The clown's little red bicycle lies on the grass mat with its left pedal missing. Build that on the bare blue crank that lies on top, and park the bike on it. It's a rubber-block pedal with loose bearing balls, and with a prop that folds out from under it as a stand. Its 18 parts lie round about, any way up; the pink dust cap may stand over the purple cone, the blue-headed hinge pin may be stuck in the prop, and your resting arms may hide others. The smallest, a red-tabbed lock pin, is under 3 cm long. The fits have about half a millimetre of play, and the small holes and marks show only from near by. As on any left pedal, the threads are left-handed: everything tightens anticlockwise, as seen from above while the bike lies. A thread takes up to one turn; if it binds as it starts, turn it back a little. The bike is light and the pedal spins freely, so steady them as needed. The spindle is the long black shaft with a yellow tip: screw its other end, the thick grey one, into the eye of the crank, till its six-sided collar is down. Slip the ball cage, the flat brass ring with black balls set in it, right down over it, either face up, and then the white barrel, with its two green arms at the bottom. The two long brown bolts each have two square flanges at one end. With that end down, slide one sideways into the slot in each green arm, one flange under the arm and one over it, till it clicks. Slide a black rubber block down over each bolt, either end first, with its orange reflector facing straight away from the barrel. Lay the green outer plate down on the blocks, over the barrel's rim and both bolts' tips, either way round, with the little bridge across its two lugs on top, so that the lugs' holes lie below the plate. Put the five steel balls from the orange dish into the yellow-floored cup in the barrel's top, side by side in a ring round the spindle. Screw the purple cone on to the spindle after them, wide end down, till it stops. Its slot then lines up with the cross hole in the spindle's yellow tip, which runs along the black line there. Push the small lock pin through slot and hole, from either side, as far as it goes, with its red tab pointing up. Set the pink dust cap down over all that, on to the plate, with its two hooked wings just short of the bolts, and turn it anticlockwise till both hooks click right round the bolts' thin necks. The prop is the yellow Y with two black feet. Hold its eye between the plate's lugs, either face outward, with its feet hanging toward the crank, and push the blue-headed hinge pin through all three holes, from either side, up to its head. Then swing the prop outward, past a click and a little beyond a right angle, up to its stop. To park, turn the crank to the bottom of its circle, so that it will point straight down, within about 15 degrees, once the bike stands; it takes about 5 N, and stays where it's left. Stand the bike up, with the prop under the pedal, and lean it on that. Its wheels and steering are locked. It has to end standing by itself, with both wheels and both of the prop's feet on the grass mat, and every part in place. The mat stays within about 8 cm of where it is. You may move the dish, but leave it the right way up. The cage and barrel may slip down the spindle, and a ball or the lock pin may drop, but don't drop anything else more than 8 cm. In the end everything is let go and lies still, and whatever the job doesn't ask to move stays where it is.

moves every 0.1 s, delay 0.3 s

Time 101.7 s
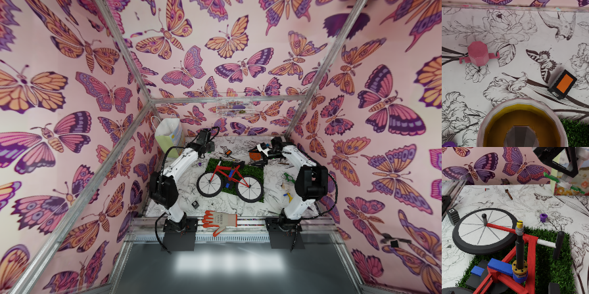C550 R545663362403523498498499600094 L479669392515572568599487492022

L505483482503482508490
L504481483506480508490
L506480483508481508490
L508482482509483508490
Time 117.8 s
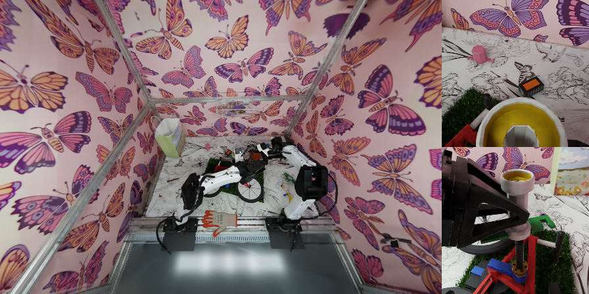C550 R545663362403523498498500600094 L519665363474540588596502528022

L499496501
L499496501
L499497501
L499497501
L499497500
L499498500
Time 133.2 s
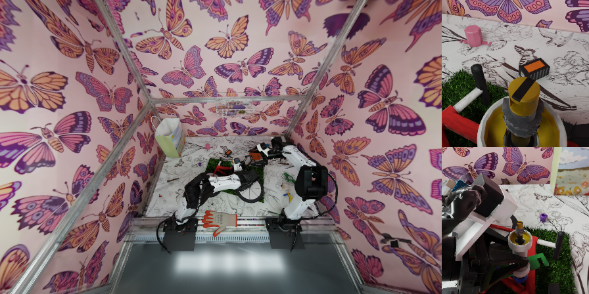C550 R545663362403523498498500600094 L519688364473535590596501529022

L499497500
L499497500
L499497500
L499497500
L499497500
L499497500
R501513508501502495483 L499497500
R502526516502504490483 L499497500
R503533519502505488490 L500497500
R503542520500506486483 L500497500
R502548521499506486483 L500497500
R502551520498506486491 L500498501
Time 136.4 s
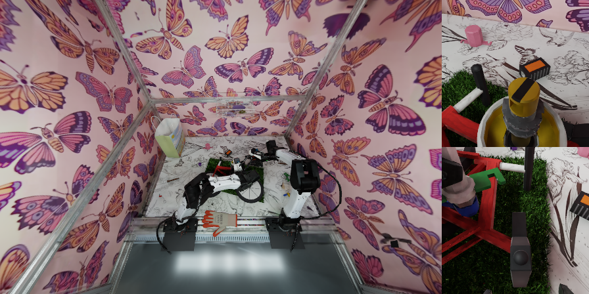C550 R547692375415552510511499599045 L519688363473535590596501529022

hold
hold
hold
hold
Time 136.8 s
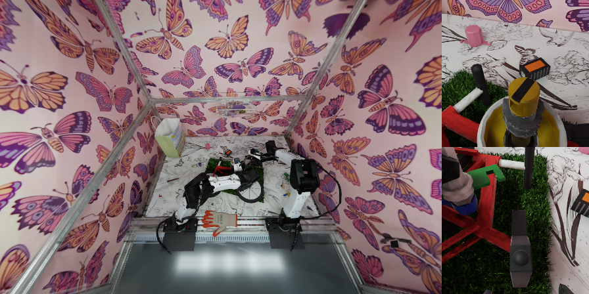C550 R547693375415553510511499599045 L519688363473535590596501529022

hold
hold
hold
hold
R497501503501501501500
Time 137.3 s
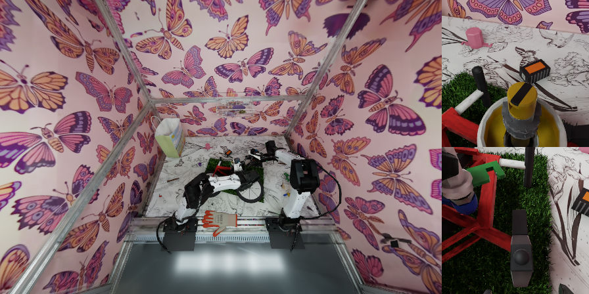C550 R547693375416553510511500599045 L519687363472534590596502529022

R494502507501502501500
R488505506
R484508504
R487506502
R489506503
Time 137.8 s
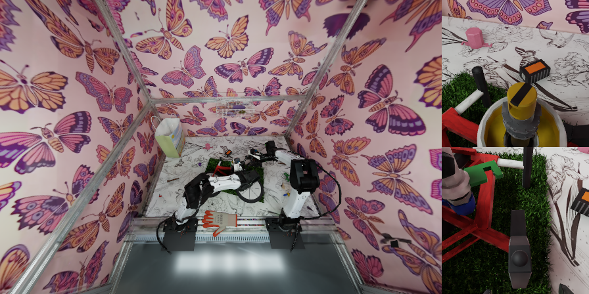C550 R546694375415552510512500599045 L519687363472534590596502529022

R490505505 L500502499
R490505504 L501502499
R491505503 L500502500
R493504504 L500502500
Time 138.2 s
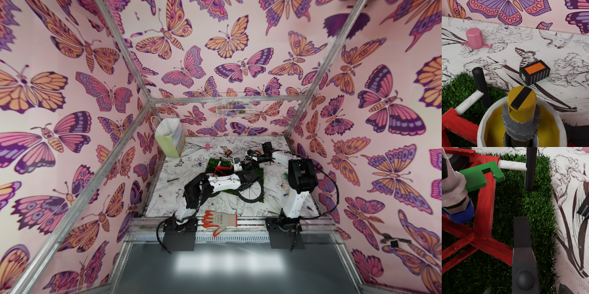C550 R541697375415552510512500599045 L519687363472534590596502529022

R493503504501500500500 L500502500
R493504503 L501502499
R492504502 L500502500
R494502503 L500502500
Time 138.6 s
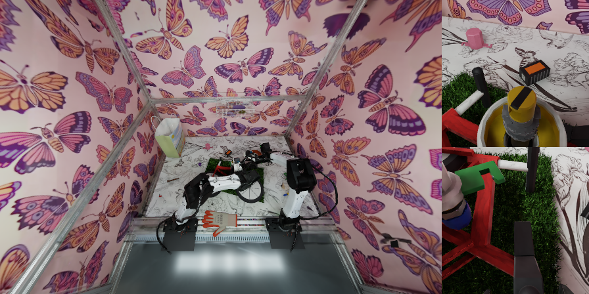C550 R539698375415552510512500599045 L519687363472534590596502529022

R496500503 L500502500
R498500503 L500502500
R499500503 L500502500
R499500502 L500502500
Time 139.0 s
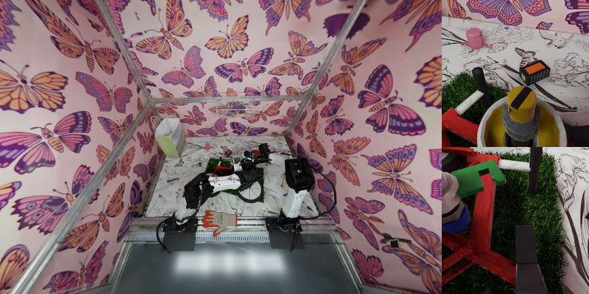C550 R537700375415552510512501599045 L519687363472534590596502529022

L500502499
L500502500
L500502500
hold
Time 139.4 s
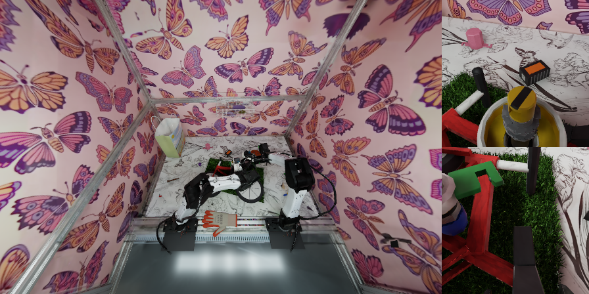C550 R536700376415552510512500599045 L519687363472534590596502529022

L501502499
L500502499
hold
hold
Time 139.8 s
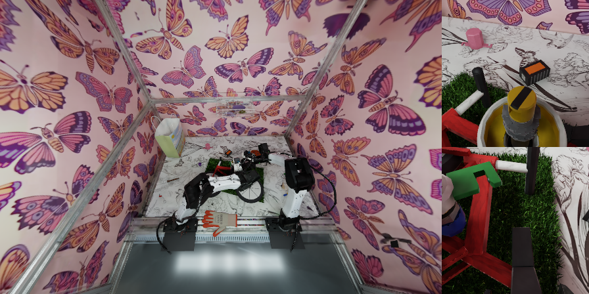C550 R536700376415552511512499599045 L519687363472534590596502529022

hold
R500499500499500500460
R500500500499500500460
R500499500500500500476
R500499500500500500483
R500499500500500500483
R500500500500500500483
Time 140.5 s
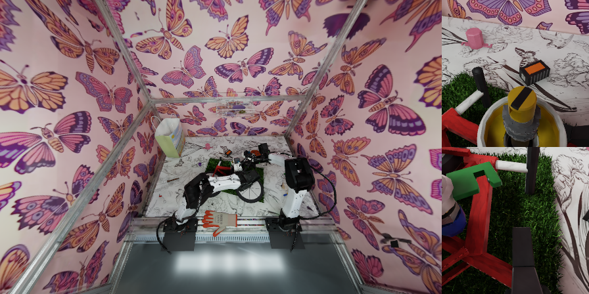C550 R536700376415552511512500599018 L519687363472534590596502529022

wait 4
L503500499
L506499498500502500490
L508499497
L510499496501504500490
L512499495500505500490
L514499493500506500490
L517497492500507499490
L519497490500508499490
L521497489500509499490
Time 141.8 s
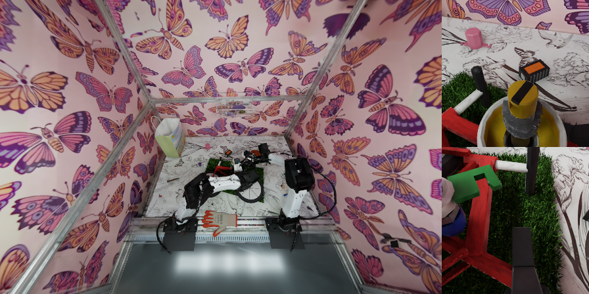C550 R536700376415552511512500599018 L519687363473534590596502528022

L523497487499510498490
L525497485499511498490
L526497483499512498490
L527497482499514498490
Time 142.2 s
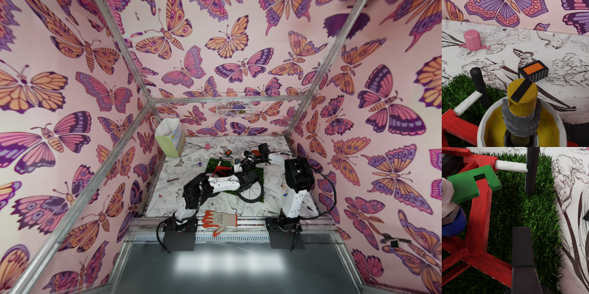C550 R536700376415552511512500599018 L519687363474533591596502527022

L528497481498514498490
R501500502 L528497481498515498490
R501500503 L528497480498515498490
R501500503 L526497479498515498490
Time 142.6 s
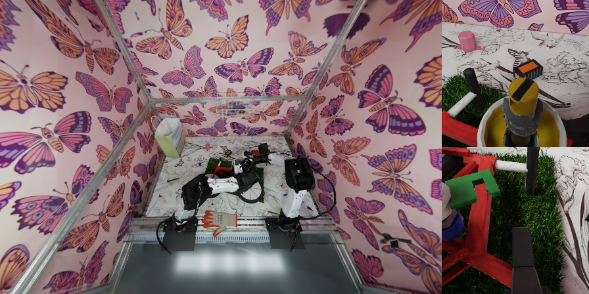C550 R536700375415552510511500599018 L520687362478532592597502523022

R501499504 L525497478498516499490
R501499504 L525497478498516499490
R501500504 L524496478498516499490
R503499505 L523496478499516499490
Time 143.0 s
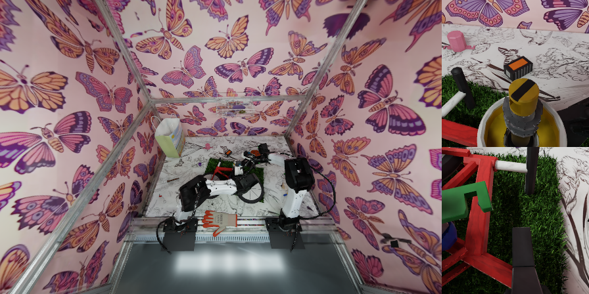C550 R536700375415552509510500599018 L522687360485532594599502515022

R503499505 L521496479499516499490
R503499505 L519496479499517500490
R503499505 L517496479499516501490
R503499505 L514497479499516501490
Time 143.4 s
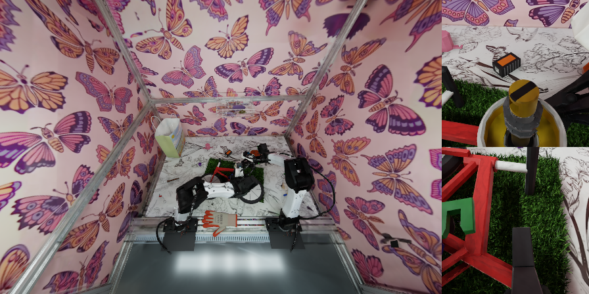C550 R535700374415552508510500600018 L524687356494532594600501506022

R503499505 L511498480499516502490
R503499505 L509498481499515502490
R503499505 L506499482500514503490
R503499504 L505499485500511503490
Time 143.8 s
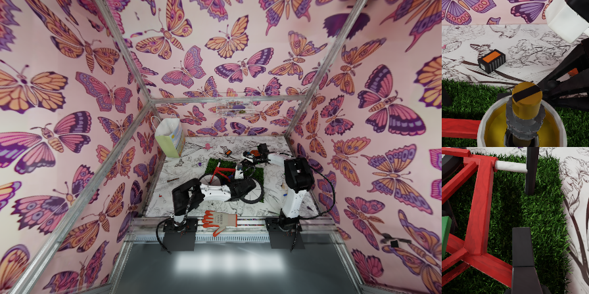C550 R535700374415552508510500600018 L526687353504533594600500495022

R503499504 L503499486500511503490
R503499504 L500500488500511503490
R504499504 L500500489500510503490
R504499504 L500500491501507503490
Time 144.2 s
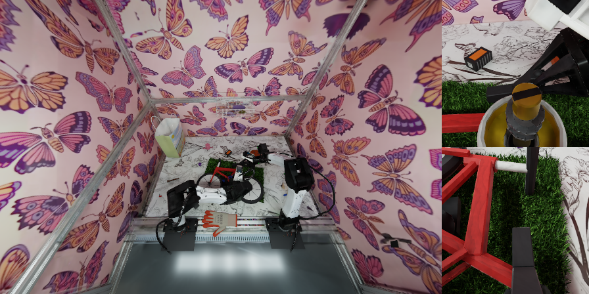C550 R535700374415552508510501599018 L527687349516534593599499484022

R504499503 L501500494501504503490
R504500503 L501500495501502503490
R504499503 L501500496500502503490
R504499503 L501500496500502503490
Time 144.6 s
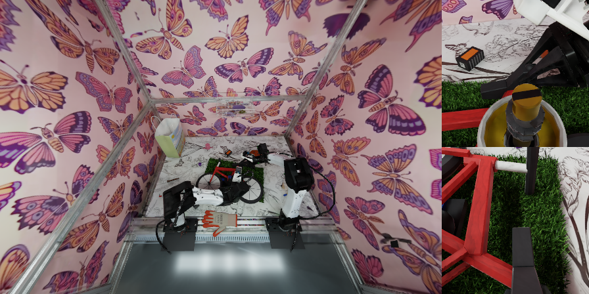C550 R535700375415552509510501599018 L526687347523534591597499475022

R504499503 L501501496500502503490
R504500503 L501501496
R504499503 L501501497
R504500503 L501501498
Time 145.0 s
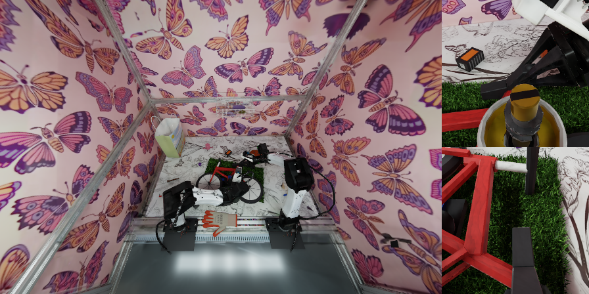C550 R535700375415552509510501599018 L526687347524534591597500475022

R503500502
R502500501
hold
hold
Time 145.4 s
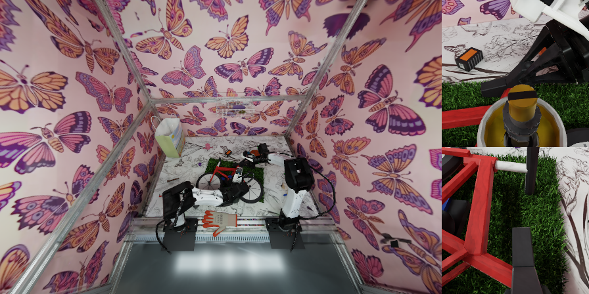C550 R535700375415552509511500599018 L527687346524534591596501474022

hold
L500500499500501501490
L501499497501503501490
L500499494501504501490
L499500492501505500490
L498500491501506500490
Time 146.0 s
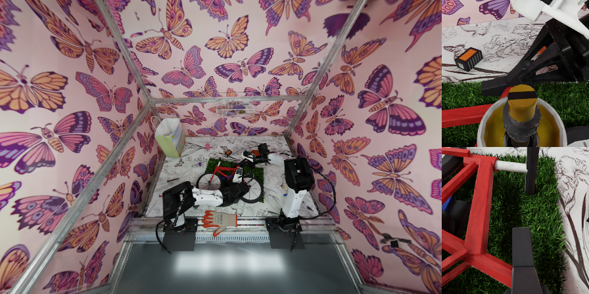C550 R535700375415552510511500599018 L527687346524534591596502473022

L498500492501507500490
L498500493501507501490
L498500494501508501490
L497500494501508501490
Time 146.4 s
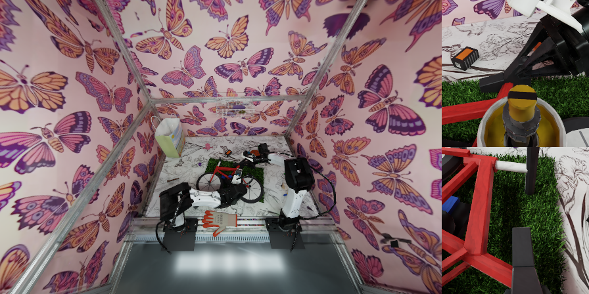C550 R535700375415552510511500599018 L526687343529534590595502469022

L496500494501509501490
L497500495501509501490
L497500495501510501490
L498500495501511501490
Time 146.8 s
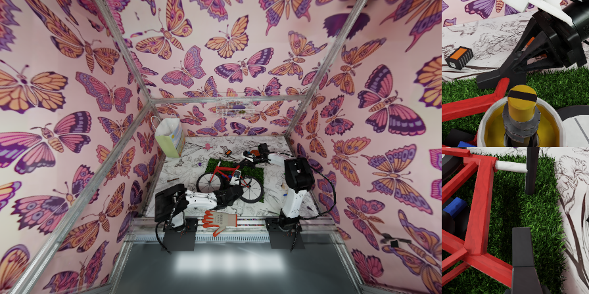C550 R535700375415552510511500599018 L524687341535534587592502462022

L497500495501512501490
L497500495501512501490
L498500495501513501490
L498500495501514501490
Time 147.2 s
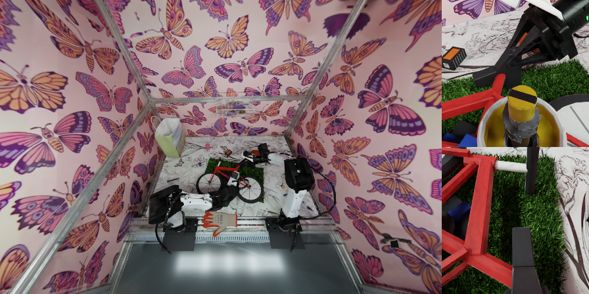C550 R535700375415552510511500599018 L522687339543534584589502454022

L498501495501515501490
L497501494502515501490
L497501494502516501490
L497502494501517501490
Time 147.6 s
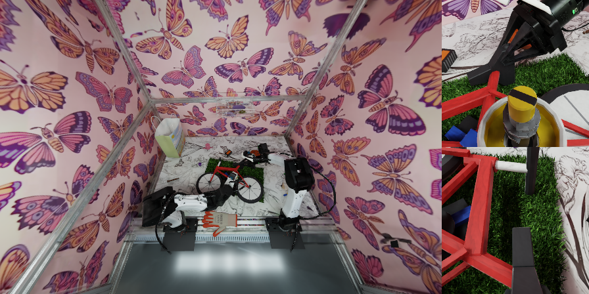C550 R535700375415552510511500599018 L520687337551534579583502445022

L498502493501517501490
L496502494501517501490
L494502496501517501490
L496502497501513501490
